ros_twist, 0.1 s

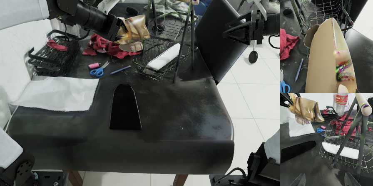R 374 -269 289, 35 88 -33, 93 -38 0, 55. L 378 64 276, 55 -59 -59, -72 -69 1, 50. Camera -184 -3 560, 71 1 -70, 2 -100 1

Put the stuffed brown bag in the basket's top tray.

right_twist: {linear: {x: 0.000, y: 0.000, z: 0.000}, angular: {x: 0.00, y: 0.00, z: 0.00}}
right_gripper: {position: 0.056}
left_twist: {linear: {x: 0.002, y: -0.003, z: -0.007}, angular: {x: 0.00, y: 0.01, z: 0.03}}
left_gripper: {position: 0.044}
